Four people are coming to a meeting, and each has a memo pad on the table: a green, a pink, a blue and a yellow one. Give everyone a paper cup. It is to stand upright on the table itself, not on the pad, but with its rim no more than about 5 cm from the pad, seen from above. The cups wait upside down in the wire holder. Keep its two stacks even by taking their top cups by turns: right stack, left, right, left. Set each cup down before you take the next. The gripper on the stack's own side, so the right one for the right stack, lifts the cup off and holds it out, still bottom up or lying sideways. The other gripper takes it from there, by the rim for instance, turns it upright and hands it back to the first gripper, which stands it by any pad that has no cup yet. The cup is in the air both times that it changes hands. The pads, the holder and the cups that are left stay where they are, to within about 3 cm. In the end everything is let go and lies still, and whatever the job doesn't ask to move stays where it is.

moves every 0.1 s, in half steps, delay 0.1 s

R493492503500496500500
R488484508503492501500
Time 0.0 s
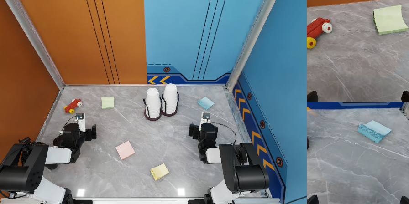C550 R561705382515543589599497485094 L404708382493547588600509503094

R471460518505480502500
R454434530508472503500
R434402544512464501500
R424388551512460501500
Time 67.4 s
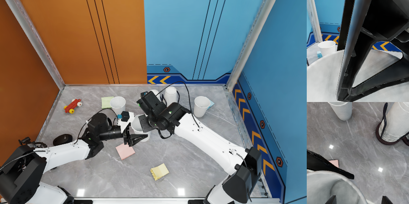C550 R490663359474581553591503541053 L488668354597509521521497402080

R507480514509510505500
R509482514508510503500
R509484514508510503500
R509482514508510503500
R509484514508510503500
R509482514508510503500
R509482514508510503500
R509482514508510503500
R509482514508510503500
R509484514508510503500
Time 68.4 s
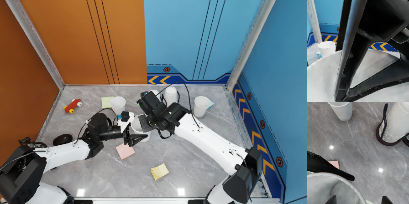C550 R490662360473580553591503541053 L488668354597509520521497402080

R508484512508510503500
R505484511506508504500
R504488509505506502500
R503490507505504502500
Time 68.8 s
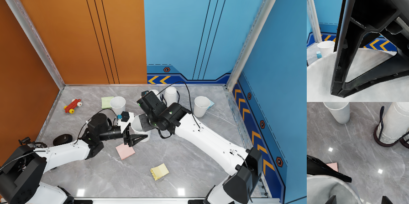C550 R490662360474579555592503539053 L488668354597509520521497402080

R503490507505504502500
R503490507504504503500
R505492506
R504492505
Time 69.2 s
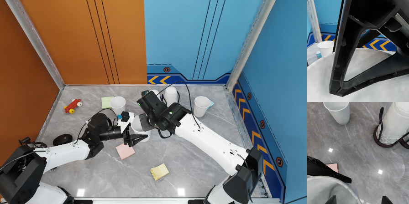C550 R490661361474579556592503538053 L488668354597509520521497402080

R504492505
R504492505
R504492505
R504492505
R503492505
R503494505
R502496504
R500496504
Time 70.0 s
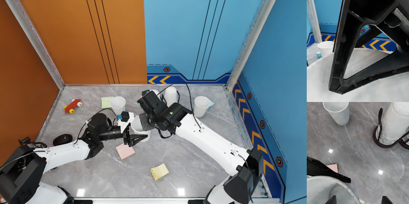C550 R491661361474579556593504538052 L488668354597509520521497402080

R500498504503502501460
R499498503502502499460
R501498502502502499466
R502498504502500499486
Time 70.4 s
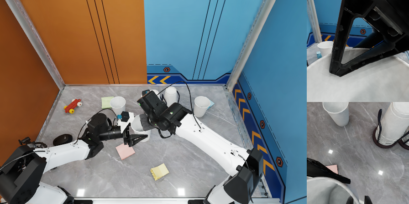C550 R490660361474578556593504538008 L488668353598509520520497402080

R503500505502502499493
R503502507502502499493 L500502504
R501502506502502499494 L500504504
R501502506 L500504504499496503515
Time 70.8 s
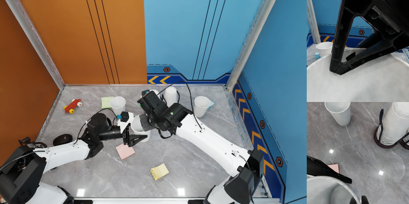C550 R490660360473578556592504538007 L488668353598509519519498402080

R501502506 L500504504499496503515
R501502506 L500504504499496503511
R500504504 L501504502
R500504504 L503506501
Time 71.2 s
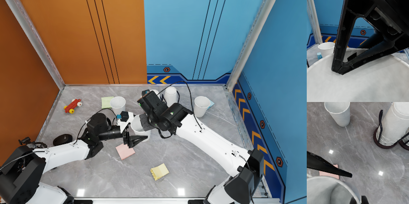C550 R490660360473578557592504538007 L488667354597508521521498402093

R499504503 L502506499
R499504503 L489506496
R499504503 L478504495
R502504504 L450502488
R504504503 L427502486
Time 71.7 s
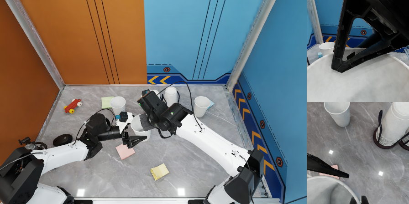C550 R490660361473578557592504538007 L486667353597508522522498402093

R504504503 L435506484
R524510500500498500494 L445508486495504503500
R542514496498494501494 L451514490494502505500
R563530493499490503494 L468522511490494507500
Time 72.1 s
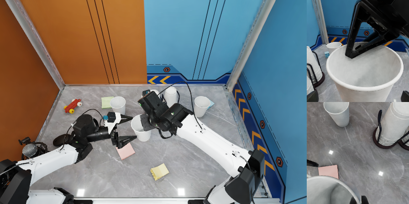C550 R492661361474578557593504537007 L475665352597507525525500403093

R565538492500484504494 L490520527489488510500
R561550489500480504494 L508524540489484510500
R534538493500480504494 L509520542491484509500
R520542495501480506494 L514518553493482508500
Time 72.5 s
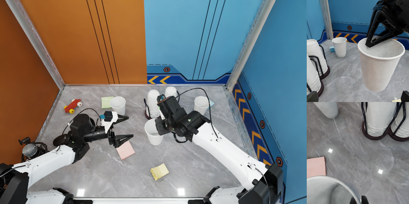C550 R506667359473578556592506538007 L472666355595511530530498405093

R514550498501480506494 L518516562493480508500
R522566494500480504494 L523516573493478508500
R527568496500482504494 L523516578493476508500
R517564499503480505494 L523520586491472509500
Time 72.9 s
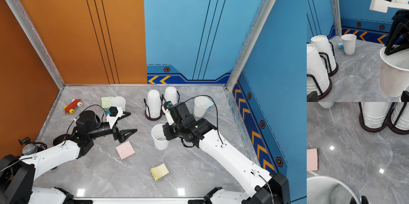C550 R512676358469579553591507541007 L475668363592514538538497408093

R509564500505482506494 L525522592489468510500
R501562502505482506494 L525522596489466510500
R493554503505484506494 L526526598489466510500
R488544508505488506494 L525528601487464510500
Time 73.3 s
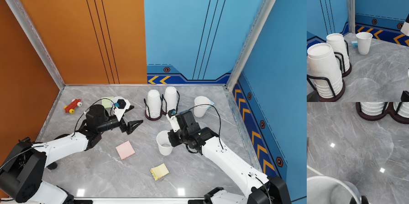C550 R517688356467579551589509545007 L479670375585518549550498414093

R486536509507490506494 L523530595487464510500
R488532508504492505494 L522530589487464510500
R489530505504492503494 L519532577487466510500
R489526505501492502494 L517532569486470509500
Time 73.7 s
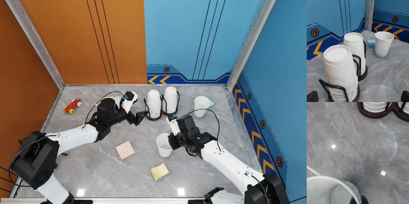C550 R516693357464577553588509547007 L483671388576523561563498423093

R493526503498494501494 L514532558488474508500
R494524501497494499494 L509530542489482505500
R495524498497494499494 L507528534489482505500
R495526498497494499494 L508526532489482505500
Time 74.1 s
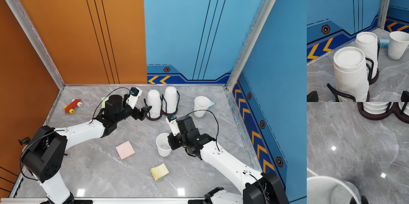C550 R516694358463576554588509547007 L485673395568527568571499430093

R495528498496494500494 L512524530491482504500
R495528498496494500494 L514524529491482504500
R495526498496494500494 L511528528491482504500
R496524495496494500494 L508526527491484504500
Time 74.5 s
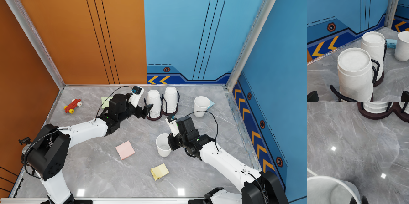C550 R516696358463576554588509547007 L486674398562529573576499435093

R496524495496494500494 L507526525491486504500
R496526495495494498494 L508524523491486504500
R496524495495494498494 L508524516493490503500
R496522495495494498494 L506524513493492503500
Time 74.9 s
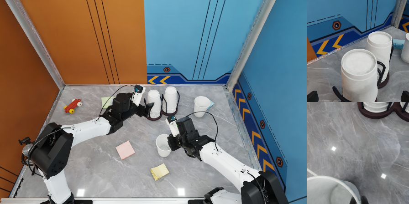C550 R516696358463575554588509547007 L487675400557531576580500440093

R496520495496494500494 L505524511492494502500
R496520495496494500494 L505522511492496502500
R497520495495494498494 L507520510494498501500
R497520495495494498494 L507520510494498501500
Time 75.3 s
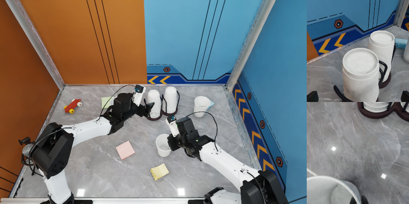C550 R516697358463575554588509547007 L487675401555532577581500441093

R497520495495494498494 L507520510494498501500
R497520495495494498494 L509520509494498501500
R497520495495494498494 L507520510494498501500
R496520495495494498494 L507520510
R497516495496494500494 L507518510
R498510496 L509518509
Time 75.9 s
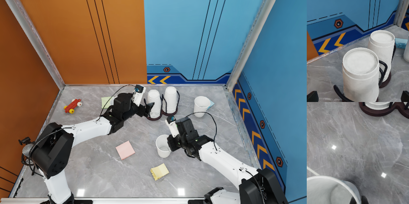C550 R516698358463576553587509548007 L487675401555532577581500442093

R499504498 L509518509
R497504499 L509518509
R499504498 L509518509
R499504498 L509518509
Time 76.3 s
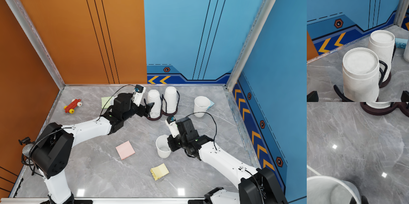C550 R515699358462576552587510549007 L487675401555532577581500442093

R499504498 L505518506
R499504498 L504512503
R499504498 L501504502
R499504498
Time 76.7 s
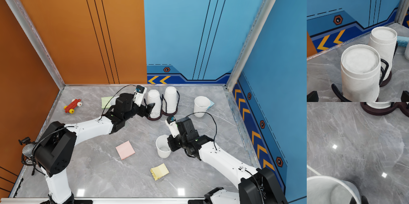C550 R515699358462576552587510549007 L488678402555534576582499442093

R499504498
R499504498
R499504498
R499504498
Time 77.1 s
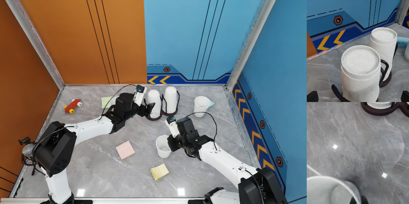C550 R515699358461576552586510550007 L488678402555534576582499442093

R499504498
R499504498
R499504498
R499504498
R499504498
R499504498499500498526 L508504507
R501504497499502498526 L515508517
R502496499499502498520 L530516537
R501482502 L540524552
R502450504 L541526554
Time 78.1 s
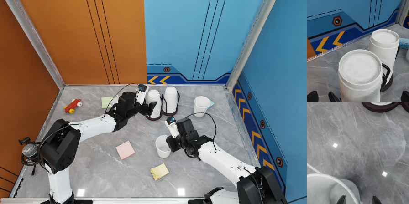C550 R516700357462577551586510550031 L491679406555534577582499442093

R500420504 L535524546
R499414507 L521516526
R500400504505502502500 L512506516
R505404497 L508504512
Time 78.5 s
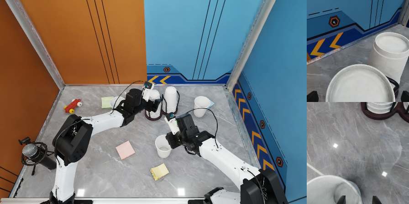C550 R515693358462577551586510550031 L496683413555534576582499442093

R505412496 L507504510
R504422494510496498500 L503508507500500500463
R503436488517490494500 L501508502498500501463
R502450486528482489540 L500506500498500501480
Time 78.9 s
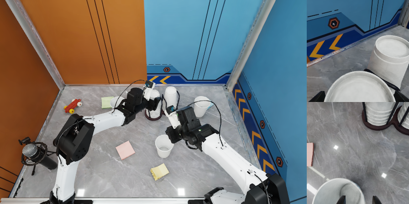C550 R515683359461576552586509550031 L498683415555534577582499442071

R496452491541476488540 L500504500500500500492
R492460493547472487540 L500504500500500500492
R491466495550470485523 L500504500500500500492
R489462501552470484514 L500490500
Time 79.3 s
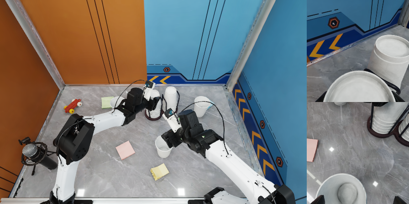C550 R514680356458571557579498561085 L498683415555534577582499442065

R486456504555470485500 L499474498
R487454506554472488500 L497446499
R487454506550474490500 L498418496
R490456507545478492500 L496402495
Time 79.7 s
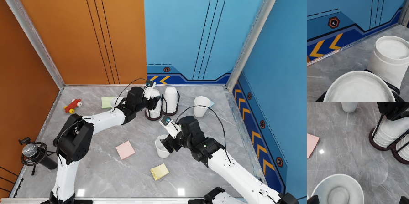C550 R512679354453562563568479571093 L498681415554536576582499442065

R487454506543480493500 L494382492
R488456503541480494500 L492366488505500497490
R487458501541480494500 L492356488507500497490
R487456500543478493500 L491354485505500496490
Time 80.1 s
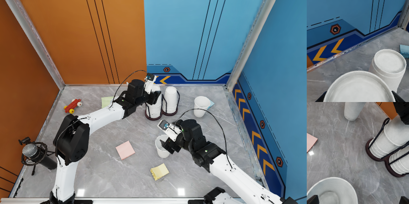C550 R511678355449554568559464573093 L498671416553538576582499443065

R483456497546474494500 L491354480504502494490
R483456497540476495500 L489380476
R483454497544474495500 L484414461488504497490
R483452497548472493500 L478444448475506498490
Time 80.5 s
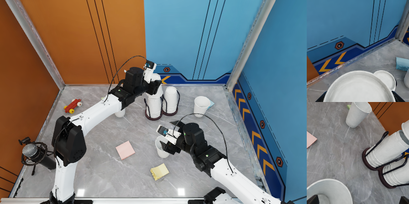C550 R509677354444546569548450572093 L498654416553535577582498443065

R483452492552470493500 L473462429462508498490
R481450493556468492500 L468470413454510495490
R482446495556468492500 L464472400448510493490
R482446495557466491500 L463474393447510492490
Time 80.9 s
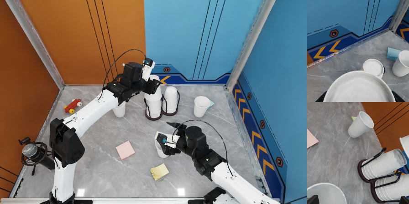C550 R507676352436536568534434567093 L496652409555549568581488443065

R481446493557466491500 L461486393447510492490
R481450489557466491500 L459498393446510492490
R481452487557466491500 L458510396446510492490
R481454489556466492500 L458518396446510492490
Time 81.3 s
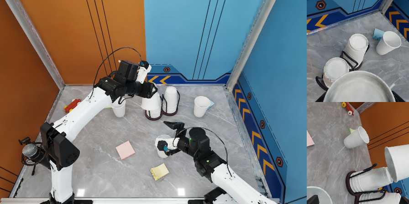C550 R505673351427525563519419555093 L493653396558563551579472445065

R481456489555466490500 L459522393446510492490
R481456487555464490500 L460528391444510493490
R480458485555464490500 L462530390444510493490
R482462484555464490500 L463530392444510493490
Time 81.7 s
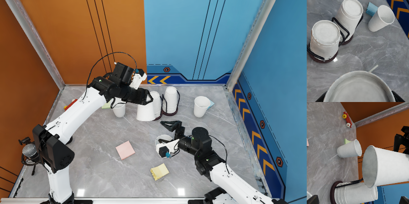C550 R503671350418517555507408538093 L488658383561573532576457451065

R483464482555466490500 L463528393443510491490
R483464482554466488500 L466522399443510491490
R481464483556466487500 L470514408445508491490
R480466485556466487500 L474508417445510491490
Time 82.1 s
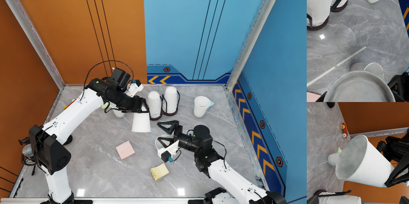C550 R501669349411511544496401517093 L484665371562578510574445462065

R471462489555466490500 L479502431455508493490
R464456495554470492500 L483502446462506494490
R466454498547476496500 L491500462473506495490
R471458500540480497500 L494500474480504494490
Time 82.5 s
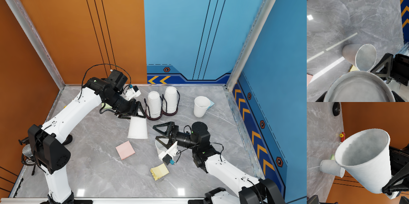C550 R497670348406510532488401496093 L481665363564577494573437471065

R473462499534482497500 L495500480485504496490
R474466501531484496500 L494498483489502496490
R474468501528486498500 L494496487491502495490
R478470501526488499500 L494496487491502495490
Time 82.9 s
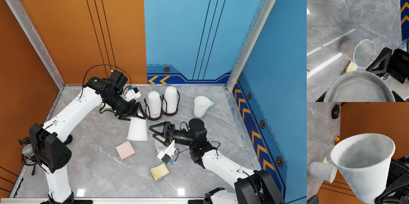C550 R494669348403509525487403482093 L481666362564576491572436474065

R481470502522490499500 L494496487491502495490
R482470504522490499500 L494498487492502497490
R484470503518492500500 L494498487492502497490
R487474501512496501500 L495498489494502496490
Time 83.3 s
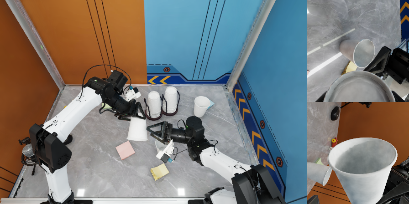C550 R491668348403509521486405474093 L481666362564576490572436474065

R491476500507498501500 L495498489494502496490
R494476501507498501500 L495498489494502496490
R495474503505500502500 L495498489494502496490
R495476503505500502500 L495498489494502496490
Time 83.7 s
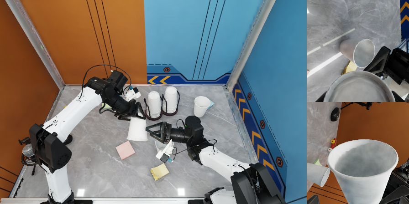C550 R491668348402509519486405472093 L481666362564576490572436474065

R495476503 L495498489494502496490
R497474504 L495500489495502498490
R497474504 L498502490
R495474504 L498502490
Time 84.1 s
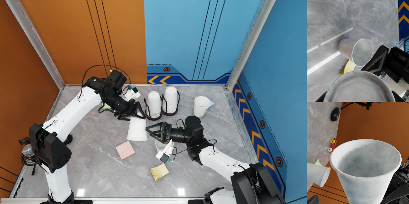C550 R491668348402509519486405472093 L481665362566575489571434475065

R495474504 L497502493
R496476502 L497502493
R497474504 L497502493
R497474504 L497502493
R495474504 L497502495
R495474504 L497502495
R497474504 L497502493
R495476504 L497502495
R495474504 L497502495
R497474504 L497502495
R497474504 L497502495
R495476504 L497502495
R495474504 L497502495
R495474504 L497502495
